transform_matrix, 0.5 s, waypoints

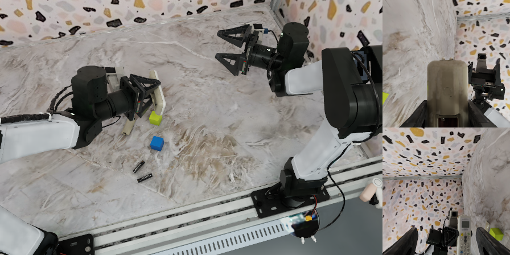R 386 -216 192, 60 80 -1, -2 0 -100, 74. L 329 -17 135, 42 -84 -34, 11 -33 94, 48. Camera -126 -4 698, 49 -12 -86, -25 -97 0
right matrix: 0.801 -0.023 0.598 0.386 -0.598 0.002 0.801 -0.216 -0.019 -1.000 -0.012 0.192; gripper: 0.074
left matrix: 0.900 0.110 0.422 0.329 0.434 -0.328 -0.839 -0.017 0.046 0.938 -0.343 0.135; gripper: 0.048

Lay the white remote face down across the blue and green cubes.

right matrix: 0.806 -0.017 0.591 0.386 -0.591 -0.005 0.806 -0.216 -0.011 -1.000 -0.014 0.193
left matrix: 0.886 0.117 0.448 0.309 0.402 -0.675 -0.618 -0.006 0.230 0.728 -0.646 0.120; gripper: 0.004
